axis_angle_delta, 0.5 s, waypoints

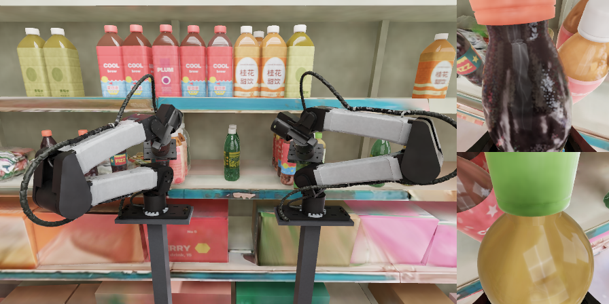R 152 -248 125, 73 -31 -62, -39 -92 0, 63. L 172 257 136, 80 27 -54, 29 -96 -6, 61. Camera -654 8 391, 96 1 -28, 1 -100 0

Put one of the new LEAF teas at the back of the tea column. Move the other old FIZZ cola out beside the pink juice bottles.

right position: 2.6 10.7 3.4; rotation: 0.07 -0.72 0.69 19.9; gripper: 2.1
left position: 6.1 3.5 5.8; rotation: 0.39 -0.82 -0.41 15.3; gripper: 2.1
